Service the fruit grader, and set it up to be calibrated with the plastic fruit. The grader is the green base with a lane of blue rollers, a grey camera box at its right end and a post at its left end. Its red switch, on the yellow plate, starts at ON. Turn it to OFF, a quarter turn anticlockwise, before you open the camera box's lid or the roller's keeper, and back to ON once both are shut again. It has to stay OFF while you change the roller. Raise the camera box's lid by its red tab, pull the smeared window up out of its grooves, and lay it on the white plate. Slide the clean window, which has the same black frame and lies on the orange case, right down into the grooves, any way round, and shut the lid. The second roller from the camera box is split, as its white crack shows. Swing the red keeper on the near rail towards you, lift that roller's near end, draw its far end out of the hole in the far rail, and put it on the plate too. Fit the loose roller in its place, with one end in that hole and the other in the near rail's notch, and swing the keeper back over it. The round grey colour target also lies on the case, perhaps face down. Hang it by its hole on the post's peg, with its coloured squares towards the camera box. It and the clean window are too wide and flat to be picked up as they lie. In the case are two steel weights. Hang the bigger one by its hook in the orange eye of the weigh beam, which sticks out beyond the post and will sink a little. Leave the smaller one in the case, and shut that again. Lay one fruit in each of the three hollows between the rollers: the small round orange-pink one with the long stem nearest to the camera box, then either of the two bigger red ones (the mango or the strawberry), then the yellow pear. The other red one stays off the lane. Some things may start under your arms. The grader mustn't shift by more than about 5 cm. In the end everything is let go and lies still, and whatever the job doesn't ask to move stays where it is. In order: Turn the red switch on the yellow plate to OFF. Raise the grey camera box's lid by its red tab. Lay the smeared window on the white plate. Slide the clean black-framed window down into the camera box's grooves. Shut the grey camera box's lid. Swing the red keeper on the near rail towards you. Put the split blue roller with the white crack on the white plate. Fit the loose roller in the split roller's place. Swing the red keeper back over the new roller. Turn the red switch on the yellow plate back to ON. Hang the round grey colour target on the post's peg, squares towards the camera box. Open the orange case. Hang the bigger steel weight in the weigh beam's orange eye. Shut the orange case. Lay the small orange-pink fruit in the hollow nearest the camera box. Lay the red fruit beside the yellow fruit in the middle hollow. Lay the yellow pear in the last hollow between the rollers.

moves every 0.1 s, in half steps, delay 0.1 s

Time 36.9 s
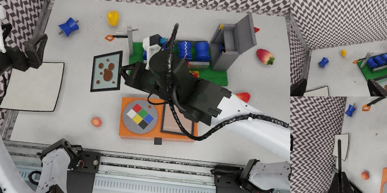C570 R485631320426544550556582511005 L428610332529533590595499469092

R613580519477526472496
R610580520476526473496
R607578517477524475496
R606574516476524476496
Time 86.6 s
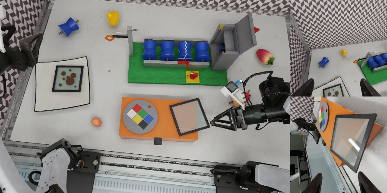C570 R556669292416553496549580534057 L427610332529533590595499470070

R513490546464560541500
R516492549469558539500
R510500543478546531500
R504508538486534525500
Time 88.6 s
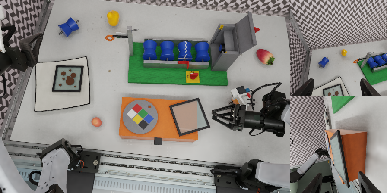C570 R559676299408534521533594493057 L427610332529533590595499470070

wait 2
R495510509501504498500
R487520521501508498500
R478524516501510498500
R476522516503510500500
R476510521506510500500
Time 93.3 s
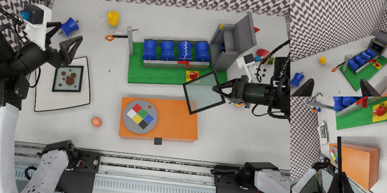C570 R554648314428561534563578495005 L453618339559526577580497440070

R557460574519510426496 L572518536512524495500
R559454578522510426496 L573516535512526495500
R561450580522510426496 L576516532512526495500
R562448584523510425496 L577514530512528492500
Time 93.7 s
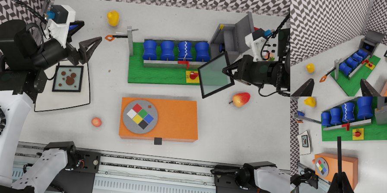C570 R560639326454578543586551498005 L465623344570523567570497428070

R558448588524510428496 L578516529512530492500
R553446591524508430496 L580516527512530492500
R547456595519508442496 L580516524511530494500
R542466595515506452496 L582516521511532494500
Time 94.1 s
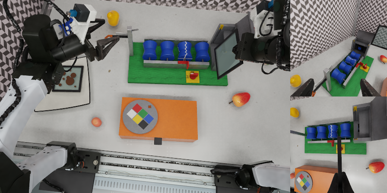C570 R566630339482584551598521500005 L478628348581519556558497418070

R539484592508506464496 L581518523511532494500
R534496591502504473496 L580514524512532492500
R529504592500502482496 L575506526512528492500
R523508592498502487496 L571498525512526492500
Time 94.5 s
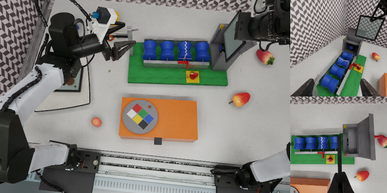C570 R569628352496585553600505499005 L490636351589518542544496410070

R523510586499502492496 L548486518511518494500
R520512581502502494496 L526482510510510495500
R518520558 L512478505508504497500
R514524544502500494496 L507480504505504497500
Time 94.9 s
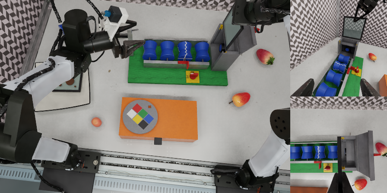C570 R571630365499586551600502498005 L497637354592515535536497407070

R513524527501500496496 L507482504505502497500
R511528521 L507484504
R513520519 L507488504
R511510521507502498496 L505494504
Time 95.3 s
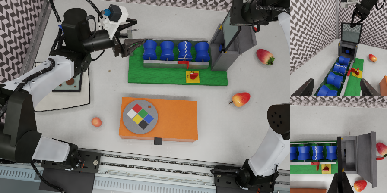C570 R571636366500589546600501498005 L498635354593513535535499406070

R510480525514502499496
R510476525517502499496 L500504503
R510476525517502499496 L500504500
R510476525516502500496
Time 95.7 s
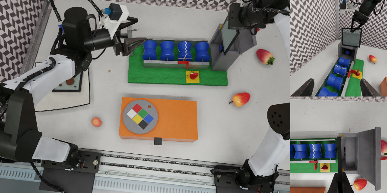C570 R571639365500590544600500498005 L498635354593512535535499406070

R510478522514500499496
R508482515511500499496
R505484510508500499496
R500488503
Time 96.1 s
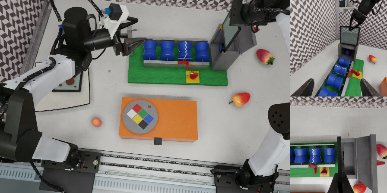C570 R573637369501587549600500498005 L498635354593512535535499406070

R500492497
R500496494
hold
R500504497
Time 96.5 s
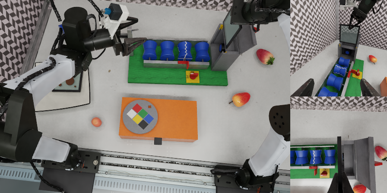C570 R573635369501586551600500498005 L498635354593512535535499406070

R500504500
R500504500
R500504500
R500504500
R500504500
R500504500
R500504500
R500504500
R500504500
R499506502
R499510504
R499514504
R499516504
R500520503
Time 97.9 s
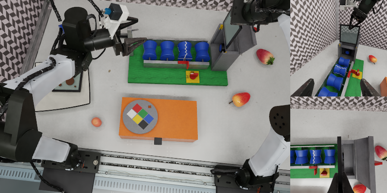C570 R573636368501586550600500498005 L498635354593512534535499406070

R500514503
R500506503
R500492503
R500486503507500501496
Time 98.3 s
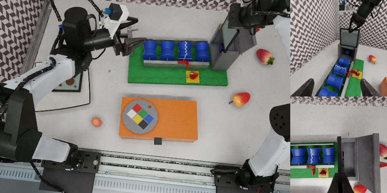C570 R573640368501588548600500498005 L498635354593512534535499406070

R500486503
R502486501
R502486501
R500488500
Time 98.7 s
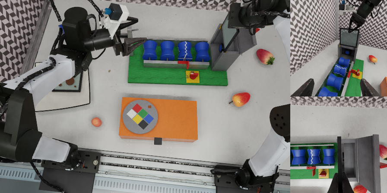C570 R573640369501587549600500498005 L498635354593512534535499406070

R500488500
R500498503
R499506504
R500514503
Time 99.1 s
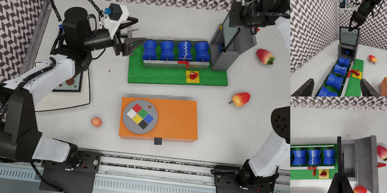C570 R573639369501586551600500498005 L498635354593512534535499406070

R500516503
R500516500
R500514500
R500508500
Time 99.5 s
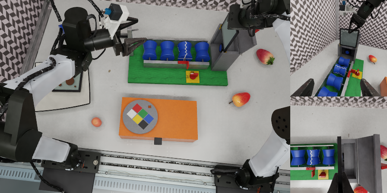C570 R573641369501587550600500498005 L498635354593513535535499406070

hold
hold
hold
hold
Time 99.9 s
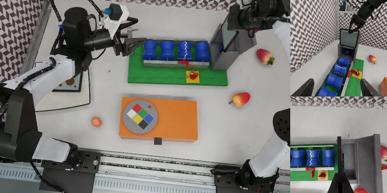C570 R573642369501586551600500498005 L498635354593513535535499406070

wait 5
R495508503
R491516508503498500496
R491524508
R493528508
R495522509508500499496
R495518512510500501496
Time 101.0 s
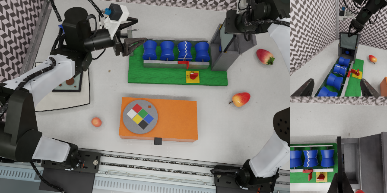C570 R573648369501587549600500498005 L498635354593513535535499406070

R495528512510500501496
R495538512508500499496
R496552510507500501496
R496558510506500500496
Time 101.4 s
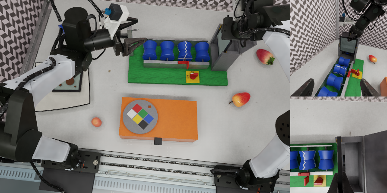C570 R573656369501586550600500498005 L498635354593513535535499406070

R496554507
R498550506
R497540503503500500496
R500532500
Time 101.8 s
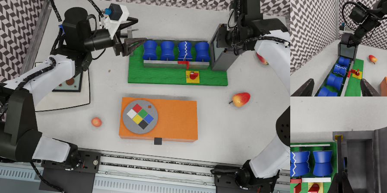C570 R573666369501586550600500498005 L498635354593513535535499406070

R500516500
R499508502
R497504500
R497506500
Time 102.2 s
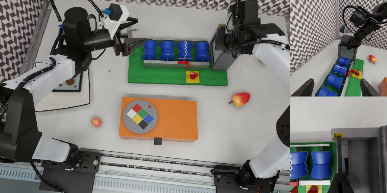C570 R573669369501586551600500498005 L498635354593513535535499406070

R497506500
R497506500
R500506500
R500504500
R500504500498500499518
R500504500498500499518
R500504500498500499514
R500508494
R500508494
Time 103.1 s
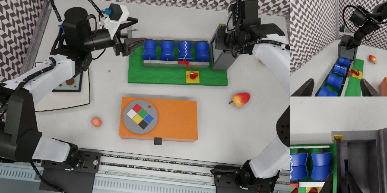C570 R573668369501585553600500498021 L498635354593513535535499406070

R500508494
R498508493
R498508493
R500508494
R500508494
R501508496
R501506496
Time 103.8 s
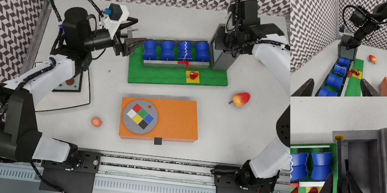C570 R573668369501585553600500498021 L498635354593513535535499406070

R501506496
R501504498
R500504500
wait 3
R499480486496500502500
R498456469492500503500
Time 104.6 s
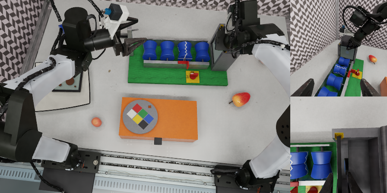C570 R573669368501586551600499498021 L498635354593513535535499406070

R495424466492504515500
R494394471500508527500
R500360482508518555500
R509336487512526577500
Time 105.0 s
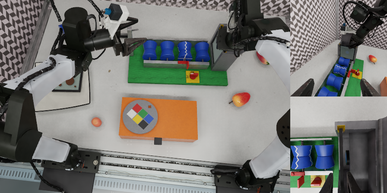C570 R572663365497589546600504497021 L498635354593513535535499406070

R530320497515534595529
R533316499517534605529
R540326500522532612515
R547334501526528613500
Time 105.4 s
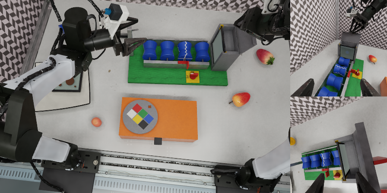C570 R582641367475579556588543478050 L498635354593513535535499406070

R568370507532528613500
R585396516539530611500
R569456510540528609500
R549490508541524605500
